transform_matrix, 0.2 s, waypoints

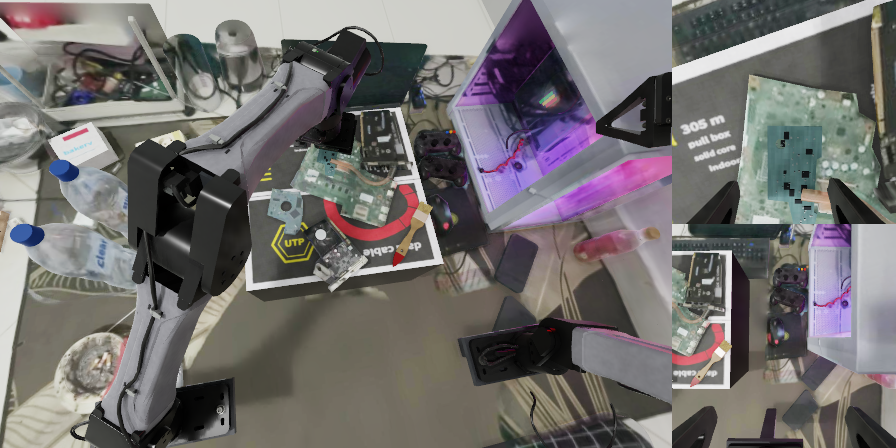R 268 -356 302, 44 -1 -90, 0 -100 1, 92. L 454 -8 43, 28 -9 -96, -29 -96 1, 64. Camera 91 65 565, 33 -12 -94, -15 -99 7
right matrix: 0.897 -0.004 0.443 0.268 0.001 -1.000 -0.011 -0.356 0.443 0.010 -0.896 0.302; gripper: 0.092
left matrix: 0.917 -0.290 0.275 0.454 -0.275 -0.957 -0.090 -0.008 0.290 0.007 -0.957 0.043; gripper: 0.064

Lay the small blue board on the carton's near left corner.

left matrix: 0.917 -0.304 0.260 0.451 -0.293 -0.953 -0.084 -0.014 0.273 0.001 -0.962 0.032
